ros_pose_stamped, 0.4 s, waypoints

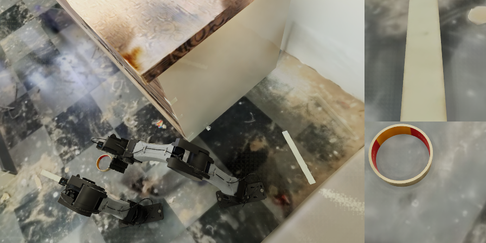R 248 260 111, 29 56 -78, 89 -46 0, 91. L 180 518 13, 41 70 -58, 86 -52 -2, 25. Camera -169 -163 1107, 46 10 -88, -16 -97 -20
right_pose: {position: {x: 0.2483, y: 0.2603, z: 0.1112}, orientation: {x: -0.805, y: -0.492, z: -0.283, w: 0.173}}
right_gripper: {position: 0.0915}
left_pose: {position: {x: 0.1805, y: 0.5177, z: 0.0131}, orientation: {x: -0.775, y: -0.433, z: -0.396, w: 0.233}}
left_gripper: {position: 0.0246}

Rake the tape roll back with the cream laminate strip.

right_pose: {position: {x: 0.2544, y: 0.2742, z: 0.1016}, orientation: {x: -0.801, y: -0.494, z: -0.287, w: 0.179}}
right_gripper: {position: 0.0922}
left_pose: {position: {x: 0.1934, y: 0.5341, z: 0.0119}, orientation: {x: -0.768, y: -0.429, z: -0.416, w: 0.230}}
left_gripper: {position: 0.0000}
